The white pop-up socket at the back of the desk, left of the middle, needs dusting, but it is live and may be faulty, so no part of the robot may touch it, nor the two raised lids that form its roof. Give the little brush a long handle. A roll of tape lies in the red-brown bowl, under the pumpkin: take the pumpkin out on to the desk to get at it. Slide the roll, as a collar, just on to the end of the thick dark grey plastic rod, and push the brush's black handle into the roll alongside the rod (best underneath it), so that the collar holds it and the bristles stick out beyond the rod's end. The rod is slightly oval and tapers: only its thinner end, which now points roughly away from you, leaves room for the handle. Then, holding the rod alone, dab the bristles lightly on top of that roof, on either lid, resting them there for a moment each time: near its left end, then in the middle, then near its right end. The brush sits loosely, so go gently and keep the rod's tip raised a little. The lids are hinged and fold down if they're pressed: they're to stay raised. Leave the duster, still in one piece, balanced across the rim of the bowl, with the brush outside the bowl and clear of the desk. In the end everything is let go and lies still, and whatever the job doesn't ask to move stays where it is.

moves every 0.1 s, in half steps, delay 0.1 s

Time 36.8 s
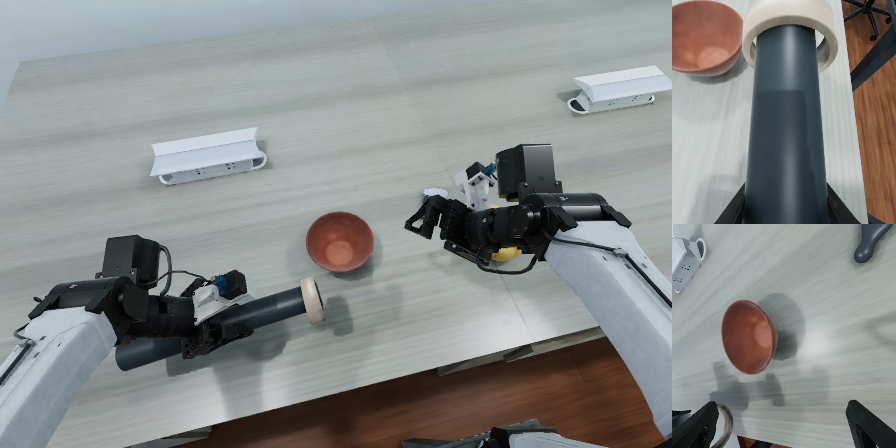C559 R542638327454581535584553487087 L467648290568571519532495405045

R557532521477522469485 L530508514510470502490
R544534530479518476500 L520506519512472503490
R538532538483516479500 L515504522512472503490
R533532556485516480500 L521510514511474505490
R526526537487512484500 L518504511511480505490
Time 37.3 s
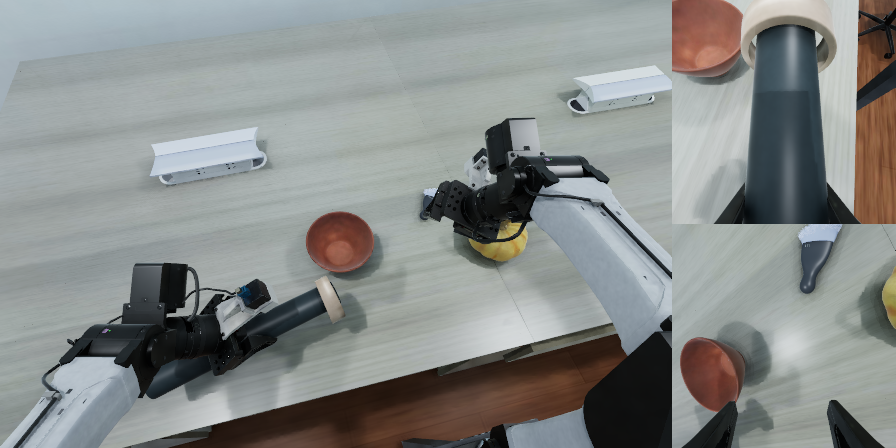C559 R550643338473591532589536473066 L475651288566570528545493411045

R526526536487512486500 L510500517513480505490
R527526542487514484500 L505498520515480506490
R528530561486514482500 L509500515515482506490
R523530539485512486500 L507498514513486505490
R522532535485512486500 L501496519513486505490
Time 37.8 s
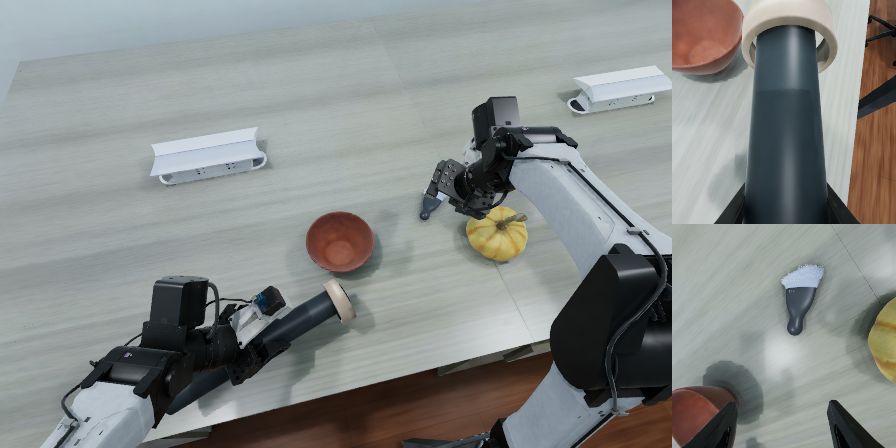C559 R554647351482593532590529466066 L479653286563571532551493414045

R522528536484512483500 L497494520515488506490
R523530555484514482500 L498496516515488506490
R518530534485510486500 L497494514516492504490
R519534521481510485500 L496492516516492504490
R517530513481510487500 L494490517516494504490
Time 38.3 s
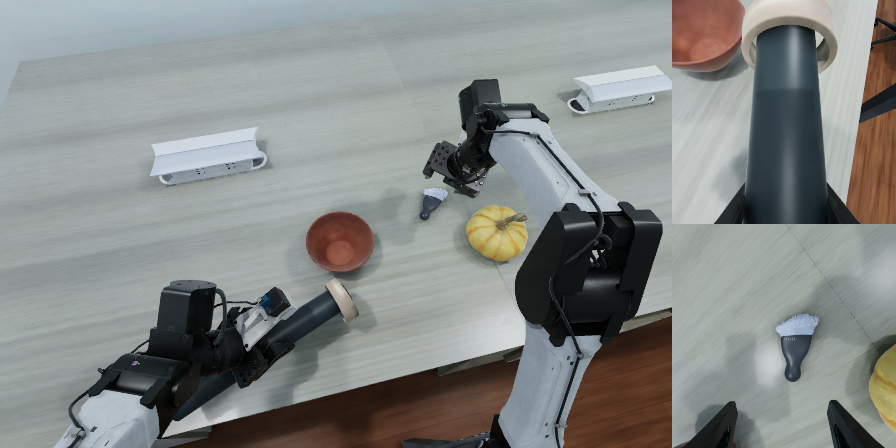C559 R557653366492595530589520459066 L480654286562571534555492417045

R517524523485510486500 L494490517515494506490
R515528512483508487500 L494490517515496506490
R513528499482508489500 L494490517515496506490
R512522495482506491500 L494492515514498503490
R509520488484506492500 L498494510510498502490
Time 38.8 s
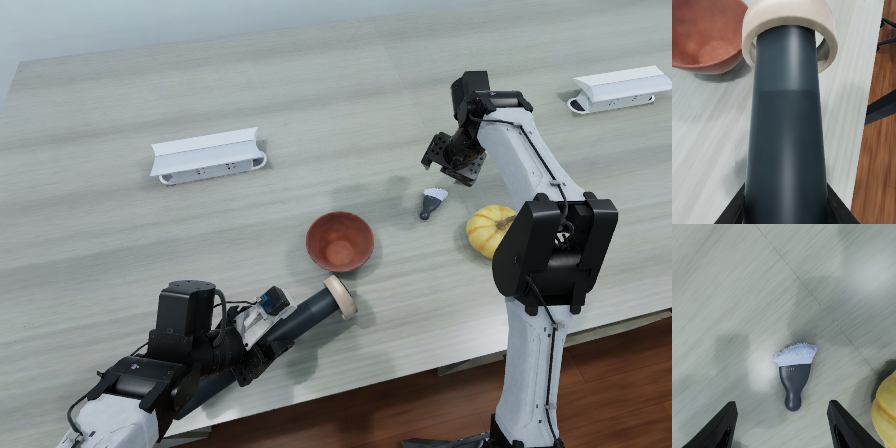C559 R560656375499596529588514455066 L480654287560571538557496418045

R509518488484504492500 L499498506
R508520484484504492500
R507520487483504494500
R506522485483504494500
R506522483485504494500
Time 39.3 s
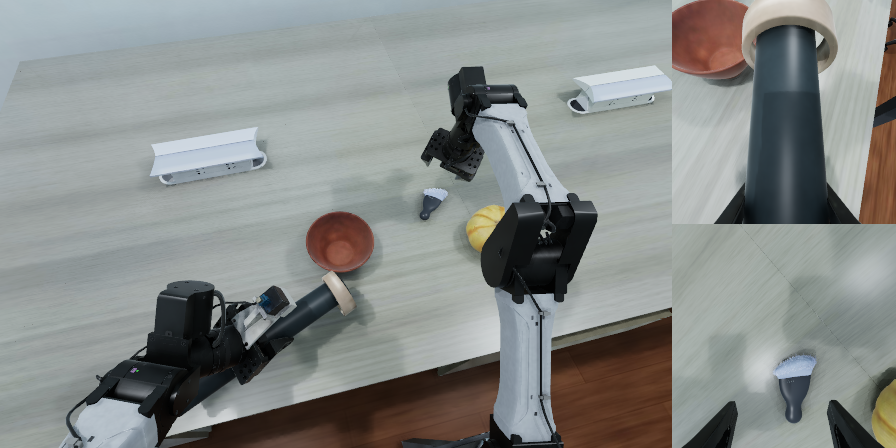C559 R561657379502596528587512453066 L480653289559570541557499418045

R504522474483504494500
R503516472484502496500
R502514476486502497500
R503514474486502497500
R502514476488502497500
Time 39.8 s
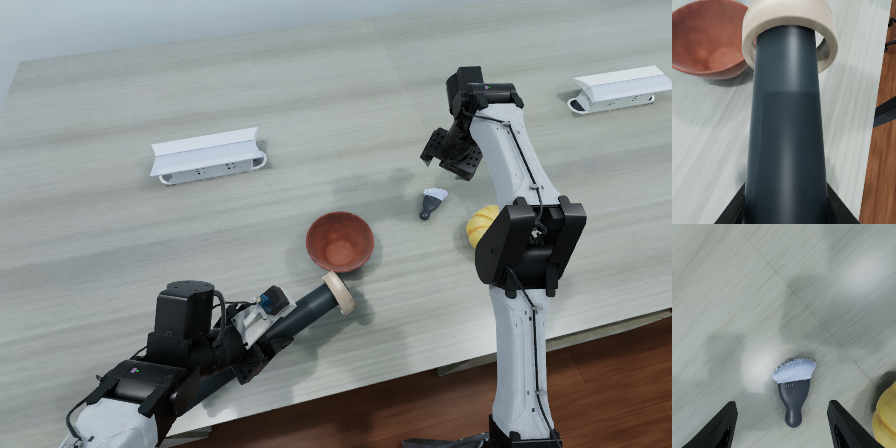C559 R561658380503596526587510452066 L480653289559570541557499418045

R502514476488500497500
R501514480488500497500
R502512482490500498500
R501510488494500499500
R501502496
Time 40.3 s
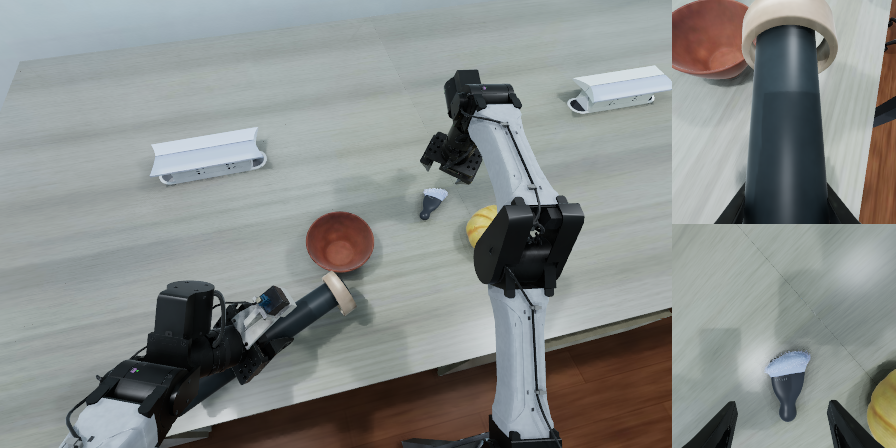C559 R561659377505598522587507451066 L480653289559570541557499418045

hold
R501492504
R499490504
R499490504
R501488504
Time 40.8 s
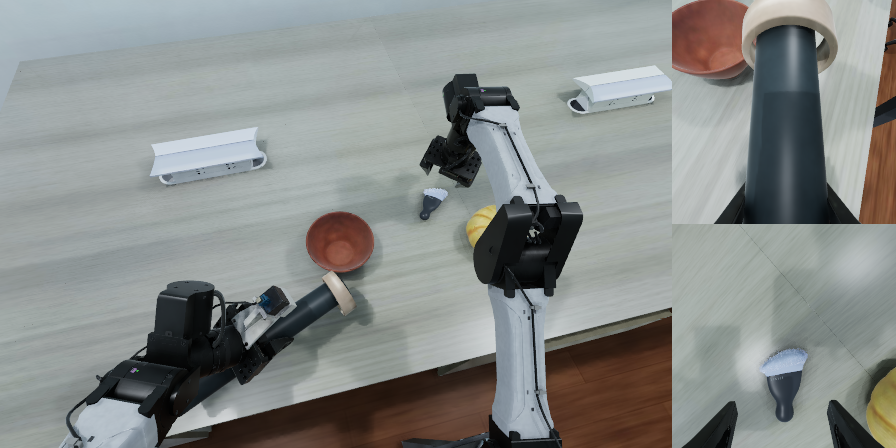C559 R562661376505598519587505451066 L480653289559570541557499418045

R500486506
R501486504
R500486502
R500488502
R500488502
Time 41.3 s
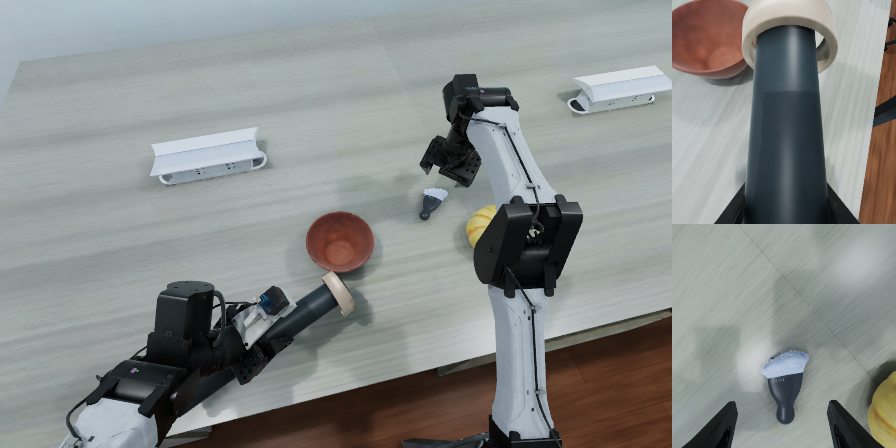C559 R562661376505598520587506451066 L480653288559570541557499418045

R500490502
R500494500
R500494500
R500508502498500500500
R499526504
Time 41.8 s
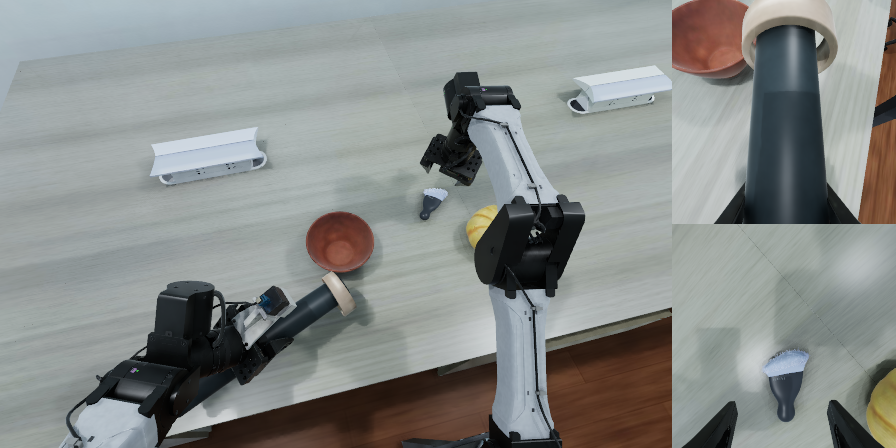C559 R561660376505598521587506451066 L480653288559570541557499418045

R500552506492500500500
R501576504488498499500
R501592504486498498500
R500590498484498500500
R500588498486498498495
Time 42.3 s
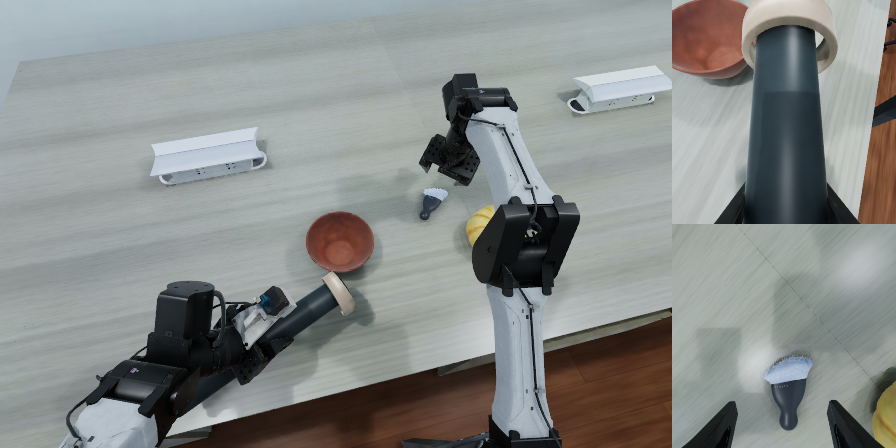C559 R561663378505598521587506451066 L480653288559570540557499418045

R500580498488498499495
R500574500490498499500
R501576496488498499500
R501578494488498499500
R502580490486498498500
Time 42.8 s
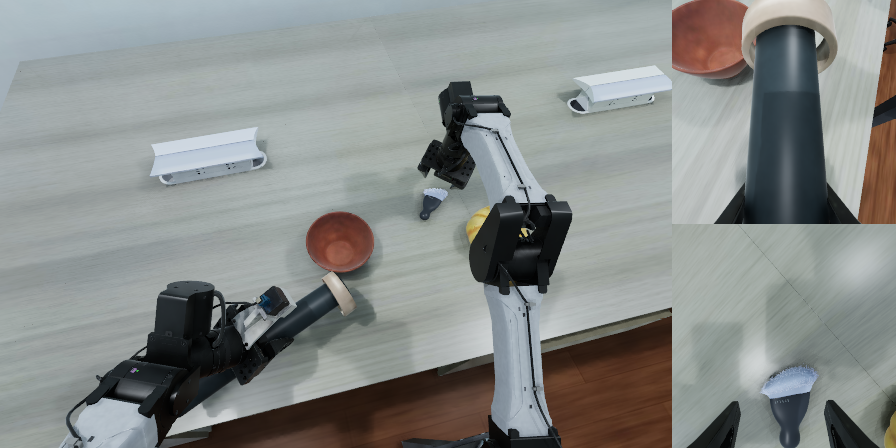C559 R561667379505598520587506451062 L480653288559570540557499418045

R502578490486498498500
R502574492488498499500
R502570492488498499500
R501570490488498499500
R501566490488498499500
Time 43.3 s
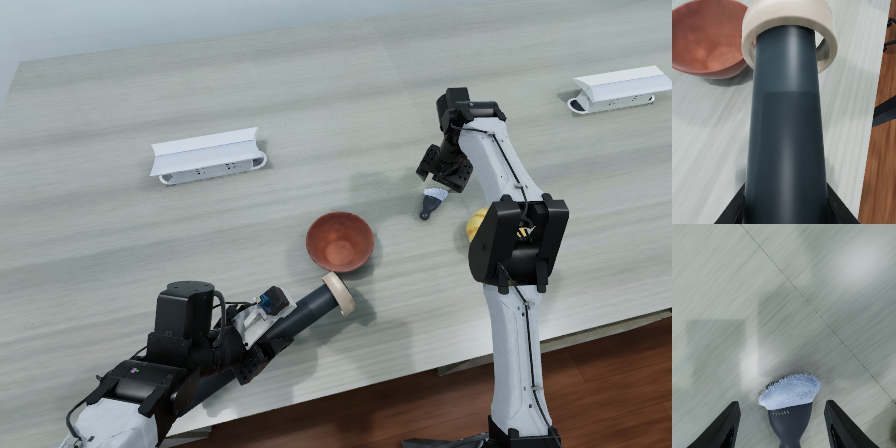C559 R561671379505598520587505451062 L480653288559570540557499418045

R501564488488498499500
R501558488488498499500
R501558488488498499500
R501554488490498499500
R501554488490498499500
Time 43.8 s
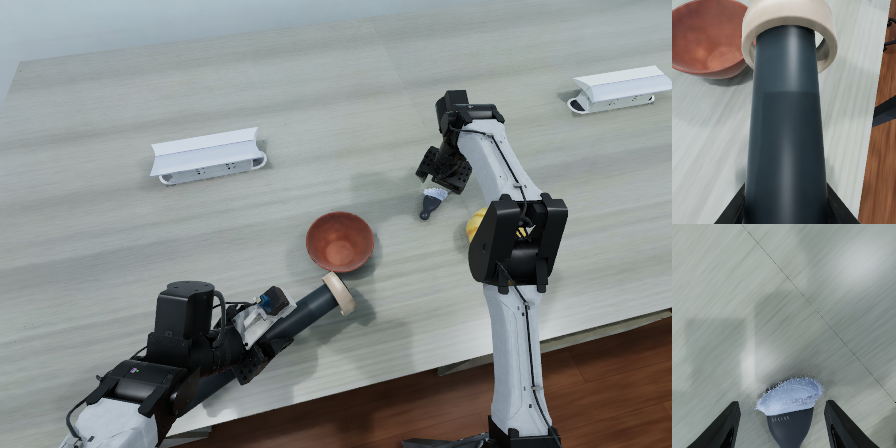C559 R561672379505598519587505451062 L480653288559570540557499418045

R501550488490498499500
R501532494494498500500
R500514498
hold
hold
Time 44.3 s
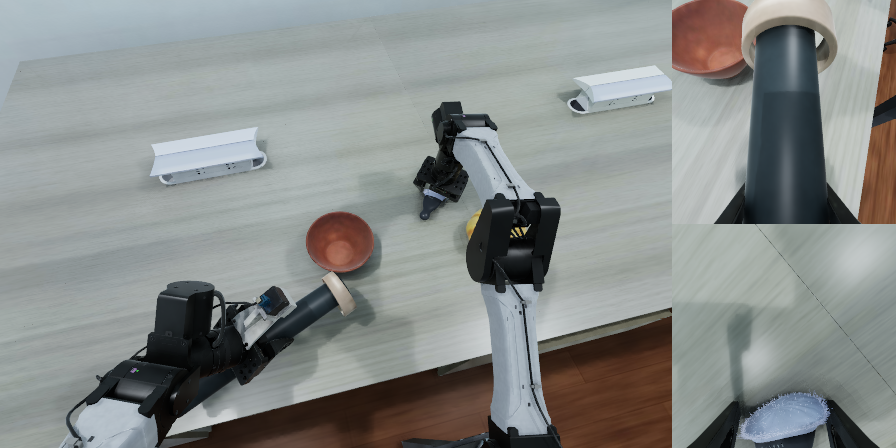C559 R561679377505599515587503451062 L480653288559570540557499418045

R501498502500500500460
R501498502500500500460
R501498502500500500460
R500498500500500500460
R500498498500502500460
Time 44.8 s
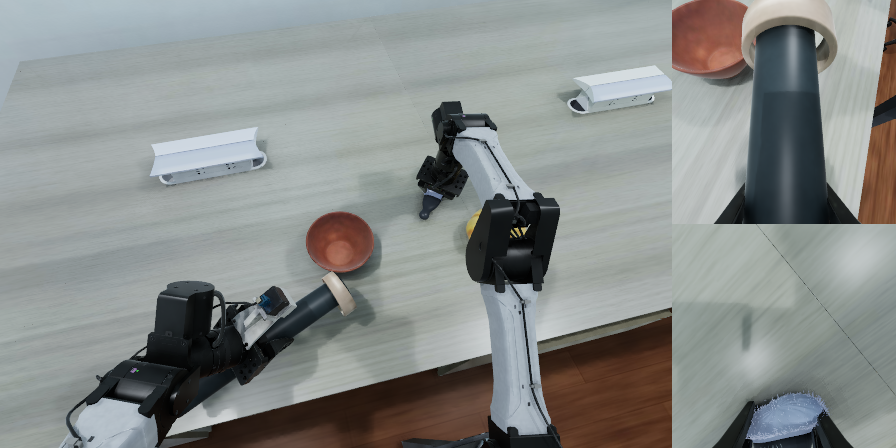C559 R561679378505599515588503452040 L480653288559570540557499418045

R500498498500502500460
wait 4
R500490498
R500482498
R501452496502500500490
R500422498506500501490
R497392489510502501490
R494368476515504500490
R488376450515510500490
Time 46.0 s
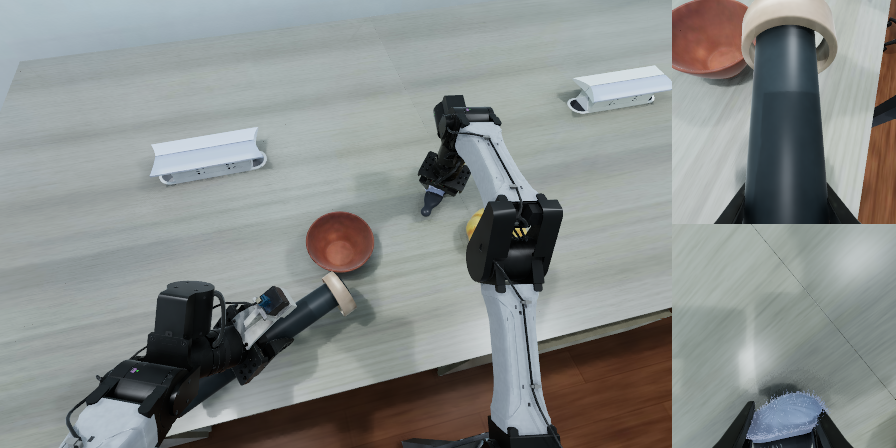C559 R561674376505599515587503452040 L480653288559570540557499418045

R479388435515516498490
R474416440515516498490
R470440447515518498490
R473458444513520497490
R477462434512524495490
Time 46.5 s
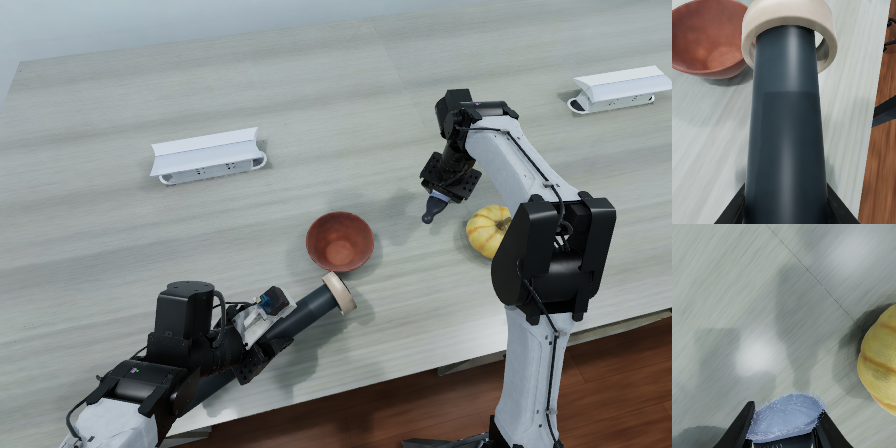C559 R558660361507599514584502445040 L480653288559570540557499418045

R484458457514520495490
R482452458516520496490
R481454452514520495490
R481458429509522496490
R486460451511518497490
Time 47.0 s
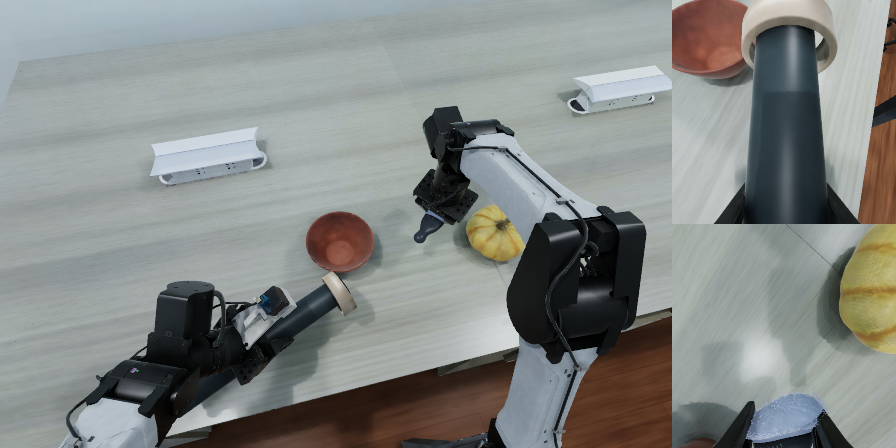C559 R554658348511598513577500436040 L480653288559570540557499418045

R486462449511518497490
R486468443509520496490
R480474423507520496490
R484472442507516496490
R486472443509518496490
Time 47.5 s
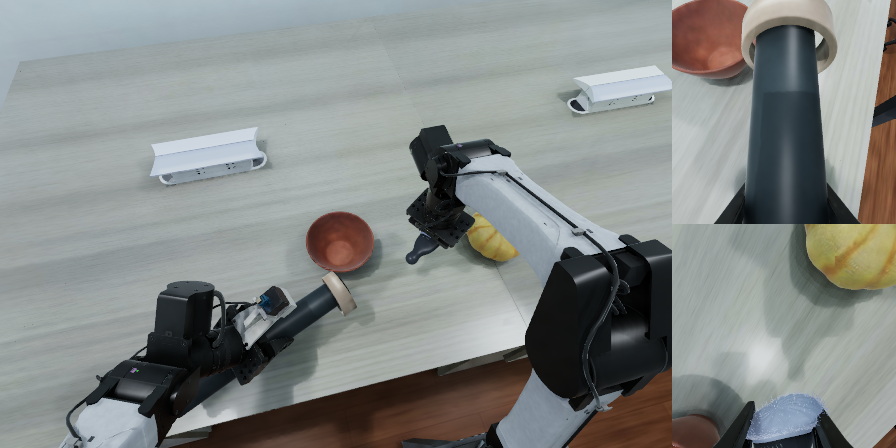C559 R549656334514598512571499430040 L480653288559570540557499418045

R487476437507520496490
R484482417505520495490
R488478441507516496490
R489478439505516495490
R489482437505518495490
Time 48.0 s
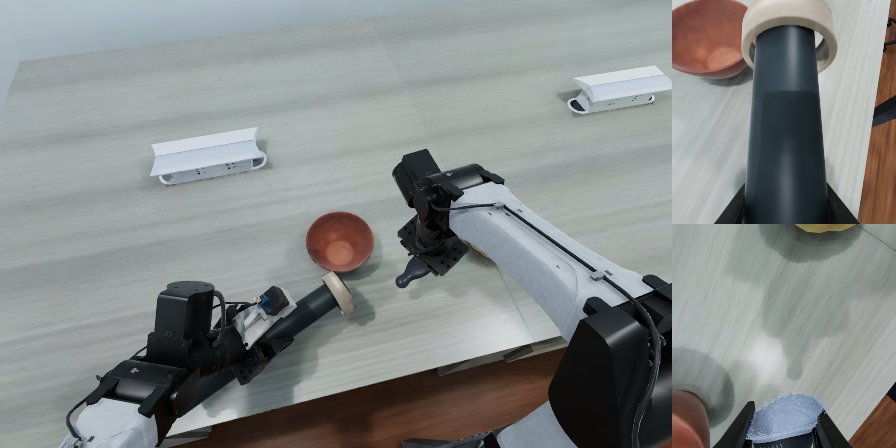C559 R545654322515598512566499425040 L480653288559570540557499418045

R486488424501518494490
R490484435503516495490
R490484452503514495490
R487488462503512495490
R486490467503510495490
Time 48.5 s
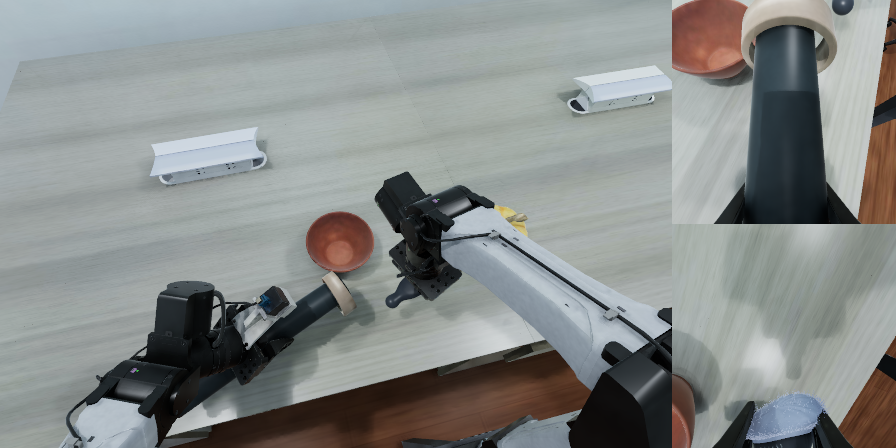C559 R540654312517598512560499420040 L480653288559570540557499418045

R489490470503508495490
R494488474503508495490
R499488479503506495490
R500488484503504495490
R498488485503504495490
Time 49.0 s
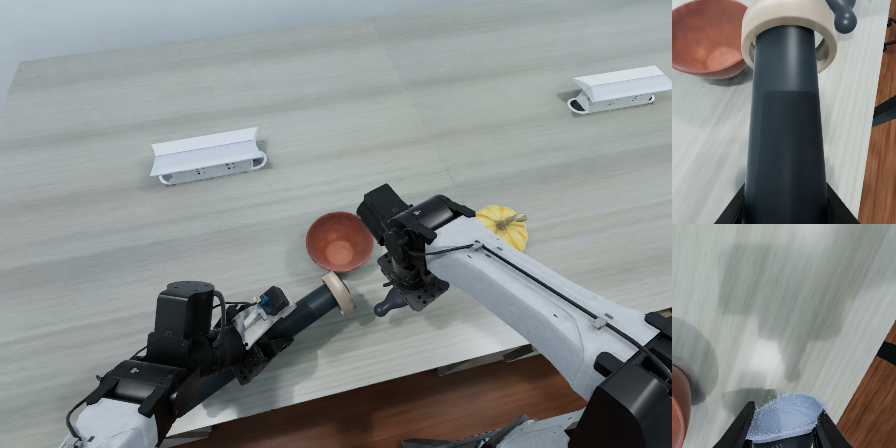C559 R535654307518598511557499418040 L480653288559570540557499418045

R495488486501502494490
R495488486501502494490
R500488492501502494490
R505488495
R507488498
